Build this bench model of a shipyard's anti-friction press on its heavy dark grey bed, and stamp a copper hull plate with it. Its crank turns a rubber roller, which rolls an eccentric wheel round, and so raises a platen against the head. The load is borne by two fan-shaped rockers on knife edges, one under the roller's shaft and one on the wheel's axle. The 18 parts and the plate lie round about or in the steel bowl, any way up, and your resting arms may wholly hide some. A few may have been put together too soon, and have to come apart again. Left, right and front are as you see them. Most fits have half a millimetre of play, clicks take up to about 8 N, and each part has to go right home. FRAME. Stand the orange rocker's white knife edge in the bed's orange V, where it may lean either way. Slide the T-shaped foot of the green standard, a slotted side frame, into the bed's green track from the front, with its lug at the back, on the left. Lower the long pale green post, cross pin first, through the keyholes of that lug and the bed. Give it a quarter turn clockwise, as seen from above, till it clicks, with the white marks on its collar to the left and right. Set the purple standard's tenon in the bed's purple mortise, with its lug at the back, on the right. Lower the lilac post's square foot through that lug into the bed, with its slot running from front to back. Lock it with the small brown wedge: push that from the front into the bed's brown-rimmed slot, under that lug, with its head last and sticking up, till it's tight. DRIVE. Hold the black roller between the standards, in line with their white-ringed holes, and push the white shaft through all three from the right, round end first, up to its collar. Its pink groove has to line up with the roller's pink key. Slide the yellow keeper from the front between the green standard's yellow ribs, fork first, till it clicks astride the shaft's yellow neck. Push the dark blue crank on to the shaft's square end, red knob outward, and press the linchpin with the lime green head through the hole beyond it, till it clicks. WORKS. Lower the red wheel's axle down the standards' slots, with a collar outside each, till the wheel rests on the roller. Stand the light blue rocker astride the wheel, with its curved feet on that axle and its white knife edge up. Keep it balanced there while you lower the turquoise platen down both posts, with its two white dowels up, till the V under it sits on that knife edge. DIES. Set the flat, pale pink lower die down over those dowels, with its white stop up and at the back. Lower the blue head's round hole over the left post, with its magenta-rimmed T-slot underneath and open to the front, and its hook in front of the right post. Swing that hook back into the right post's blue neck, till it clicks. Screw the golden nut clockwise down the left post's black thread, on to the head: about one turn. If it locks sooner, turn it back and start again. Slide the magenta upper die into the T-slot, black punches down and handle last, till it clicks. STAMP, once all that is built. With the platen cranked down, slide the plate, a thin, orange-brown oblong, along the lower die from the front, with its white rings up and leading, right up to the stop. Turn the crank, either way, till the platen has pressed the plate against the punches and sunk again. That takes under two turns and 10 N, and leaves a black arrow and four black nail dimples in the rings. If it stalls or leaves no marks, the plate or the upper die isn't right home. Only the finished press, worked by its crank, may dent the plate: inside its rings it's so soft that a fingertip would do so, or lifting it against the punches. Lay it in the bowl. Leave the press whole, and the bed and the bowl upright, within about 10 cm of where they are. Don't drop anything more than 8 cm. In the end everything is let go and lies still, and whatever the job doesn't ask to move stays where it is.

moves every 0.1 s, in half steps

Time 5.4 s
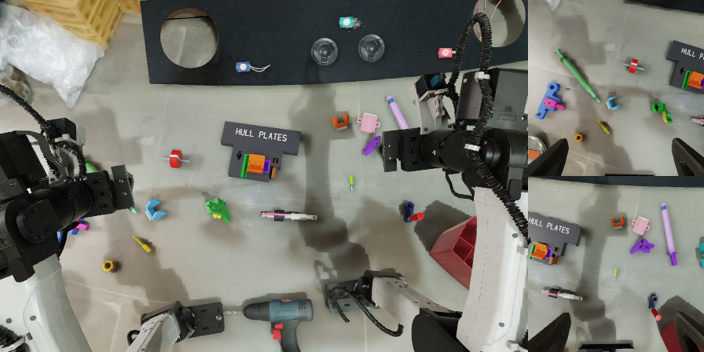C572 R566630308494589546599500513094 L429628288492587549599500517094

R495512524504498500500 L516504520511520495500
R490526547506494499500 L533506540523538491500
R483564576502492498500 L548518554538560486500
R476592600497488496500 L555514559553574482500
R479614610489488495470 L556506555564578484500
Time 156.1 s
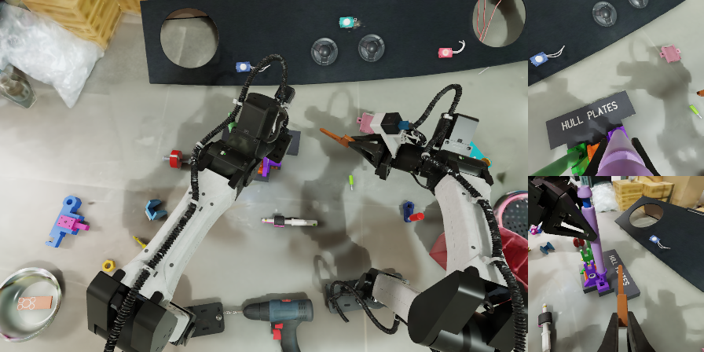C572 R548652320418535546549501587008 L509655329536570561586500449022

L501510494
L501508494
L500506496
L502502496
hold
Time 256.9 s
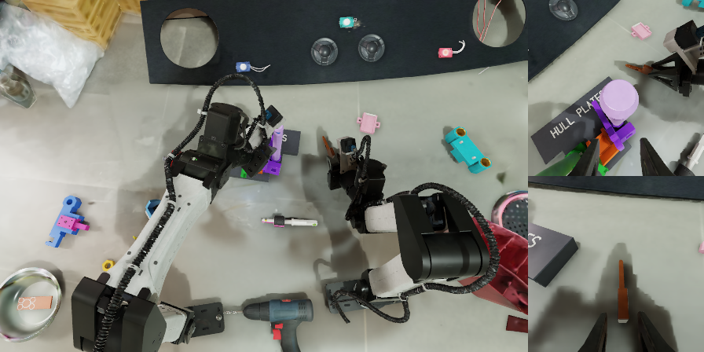C572 R550701330475552582596502528028 L503662322556568546564499423037

R513478441494496499500
R514466451500498500500
R509468463502496500500
R503490476
R500506480492494499500
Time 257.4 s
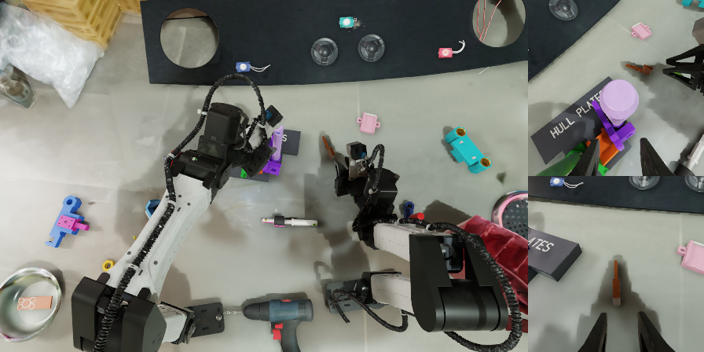C572 R553694325476548585597502526028 L503662322556568546564499423037

R496512483492494499500
R496510485492494499500
R495506487494494499500
R495506487496494500500
R497504492
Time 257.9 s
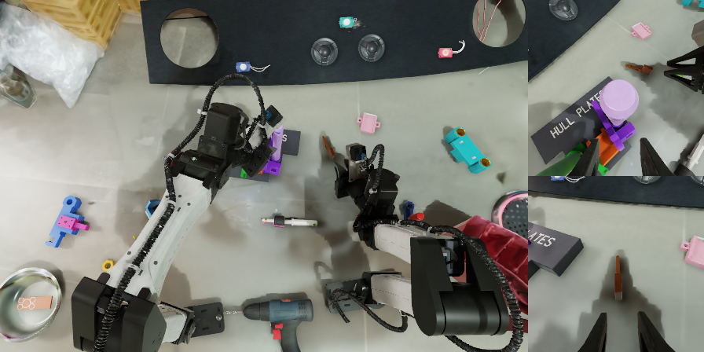C572 R553695323475550583596502527028 L503662322556568546564499423037

R497504494
R498502496
hold
hold
hold
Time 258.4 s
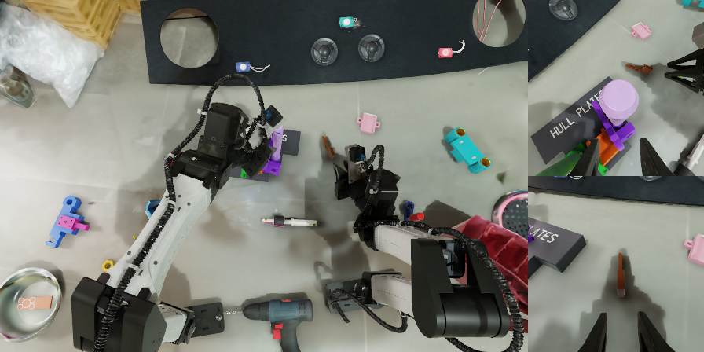C572 R553695323474550582596502529028 L503662322556568546564499423037

hold
L493488511511484495500
L483478520519470492500
L480470516528450483505
L484446514539438475505
L509438511540444471500
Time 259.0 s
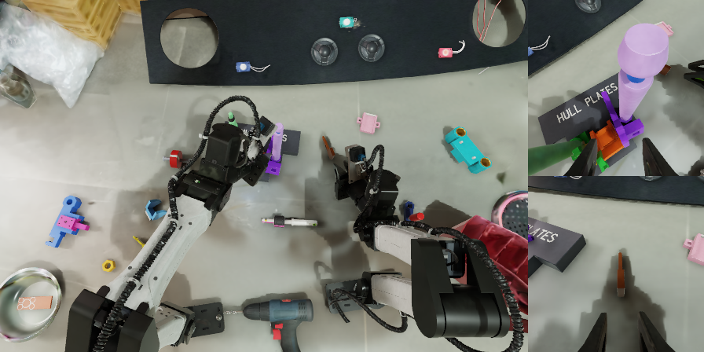C572 R553695322474551582596502529028 L500667320547564561578503437041

L524438519536452468500
L527448523525466473500
L524464515517478480500
L512466514512486485500
L507472511509490489500
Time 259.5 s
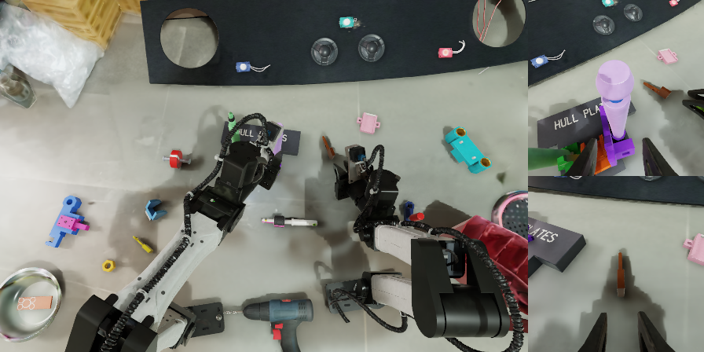C572 R553695322474551582596502529028 L505664321543554573585502448041

L503476510507492491500
L501480508505492493500
L503482506505494493500
L503482506505494493500
L503484504505496495500
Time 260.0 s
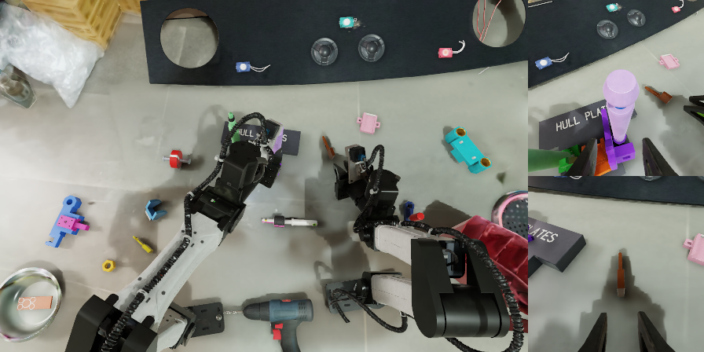C572 R553695322474551582596502529028 L505663322542551575587501450041

L502488502
L500492500
L500494500
L500494500
L500496498
L500496498
L500496498
L500496498
L500496500
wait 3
L507500511
L513504524502502498500
L516508530
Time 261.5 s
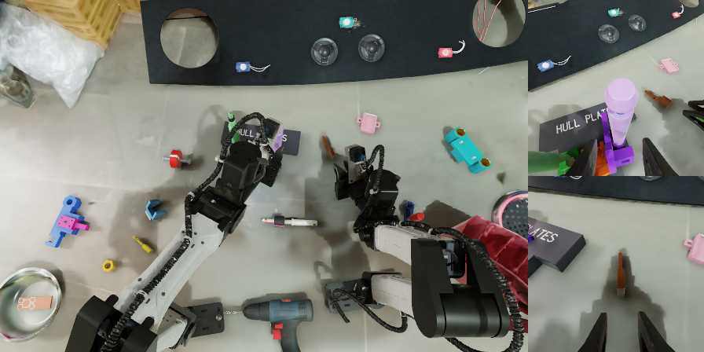C572 R553695322474551582596502529028 L506662323542550576587500451041

L522514537
L522518537
L520516537500500500500
L516508530
L513502524
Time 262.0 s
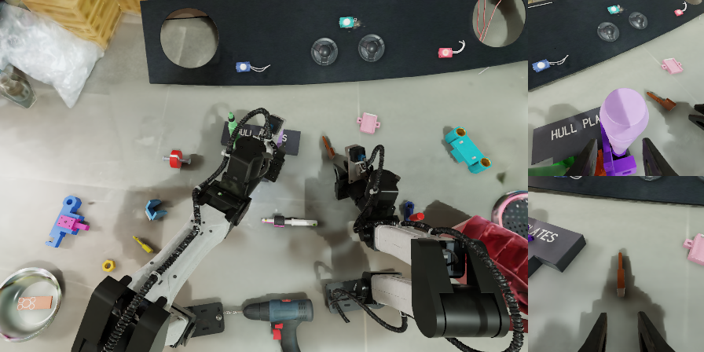C572 R553695322474551582596502529028 L508665326542550576587500451041

L512500518
L510500517
L510500517
L510500517
L508502513
L505504507
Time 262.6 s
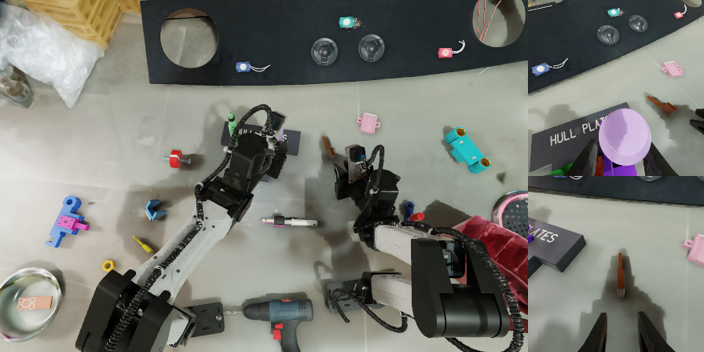C572 R553695323474550582596502529028 L509665328542550576587500451041

L502504502
hold
hold
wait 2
L502500500500502500460
L500500500500502500460
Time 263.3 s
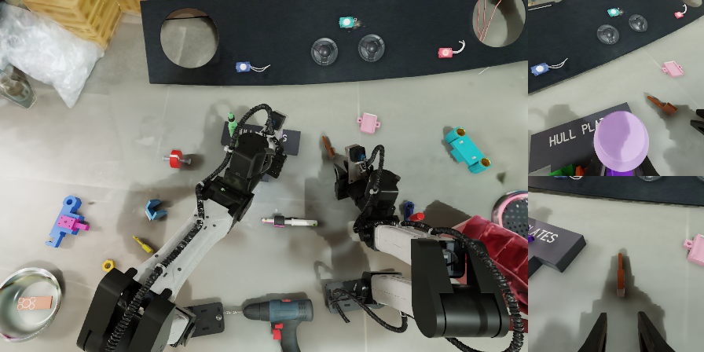C572 R553695323474550582596502529028 L509665328542550576587500451021

L500502500500500500480
L498500500500500500480
L498500500500500500479
L500494504502500498490
L499486506504502498490
L497482508506502497490
L499478508506502497490
L502474504504502497490
L502468502
L502464502504502498490
L500460502
L498462500502502500490
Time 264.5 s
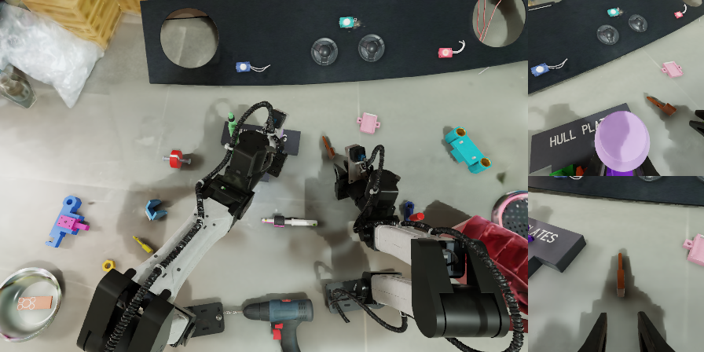C572 R553695323474550582596502529028 L509664329542550575587500451022

L496466498
L495472493500502500490
L493476491498502502490
L497466490
L501458488496502502490
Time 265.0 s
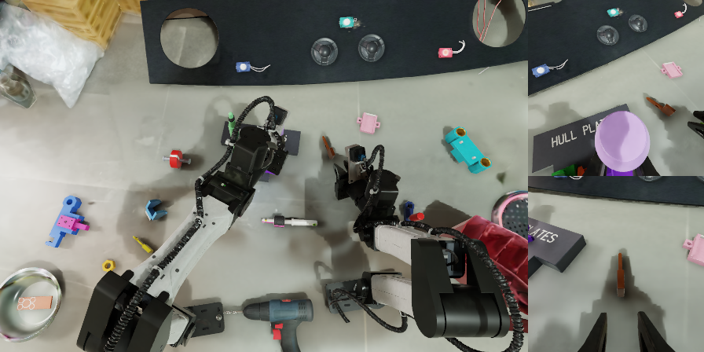C572 R553695323474550582596502529028 L509662329542552575587500451022

L505446489
L507436489
L509430489
L512430485
L508430483
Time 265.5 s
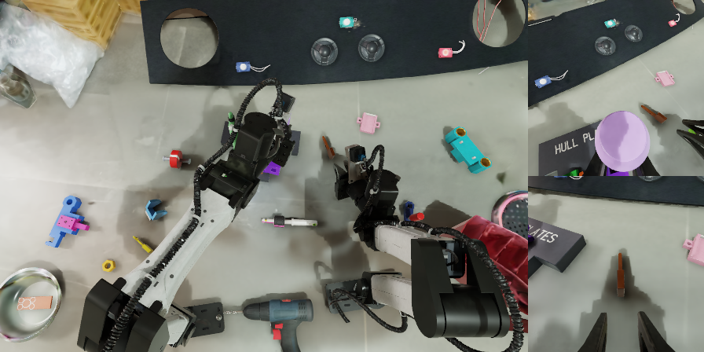C572 R553695323474550582596502529028 L513651330543551574586500450022

L502432482
L496432483
L494432485
L495432489500498500490
L497434492502498498490
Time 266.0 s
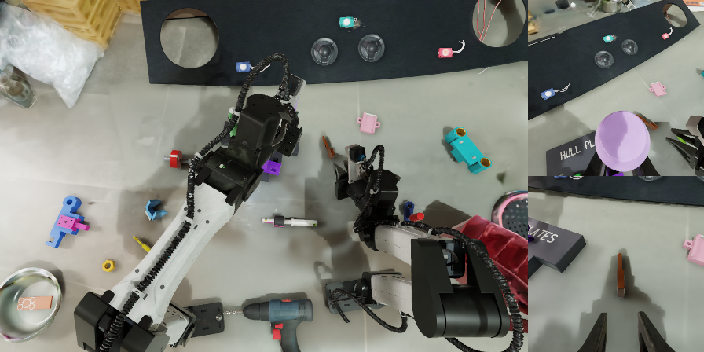C572 R553695323474550582596502529028 L515638331544549575586500449022

L495460489
L494482487
L494496487
L494498487
L493496489
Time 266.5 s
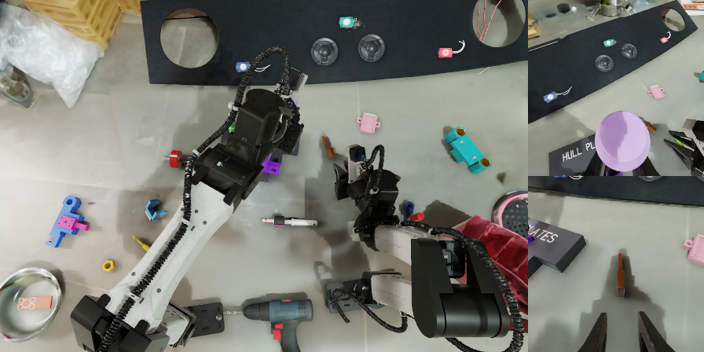C572 R553695323474550582596502529028 L515635331544549575586500449022

L495494489
L495492491
L495488493
L495486495
L497484496
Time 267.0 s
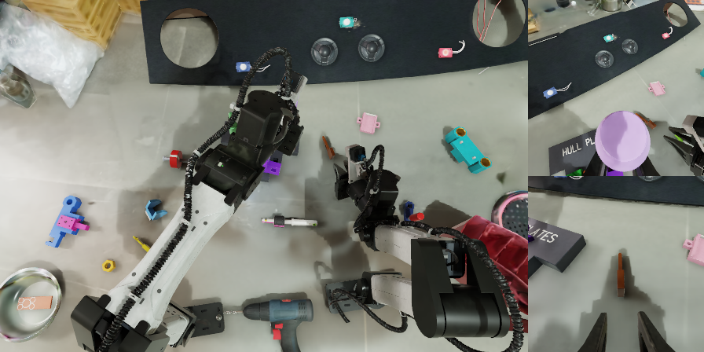C572 R553695323474550582596502529028 L514636330543552574586500450022

L497482496
L498484498
L498486498
L500492500
hold
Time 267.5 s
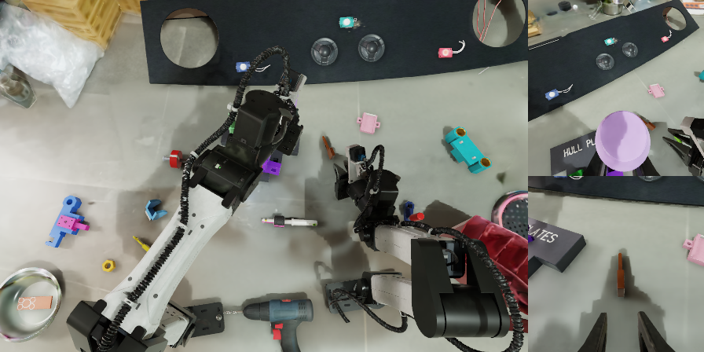C572 R553695323474550582596502529028 L514634330543550575587500450022

hold
hold
R498524468475504505500 L490496481491510507490
R498548435450510510500 L481492459484522514490
R469528428425514517500 L445476435484534516490
R440502432407518521500 L416466413486548516490
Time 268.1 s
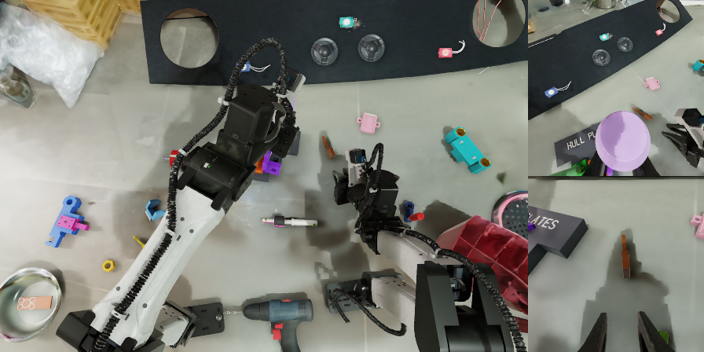C572 R550696318473562574596512525028 L510630325546555570583501444022

R418472466405522519500 L386486412492552513490
R418462482406528513500 L384506413497556508490
R430484479403536502500 L393546420500556502490
R441504473402540492500 L400584425498556496490
R447508469407542483500 L401606434501550488490
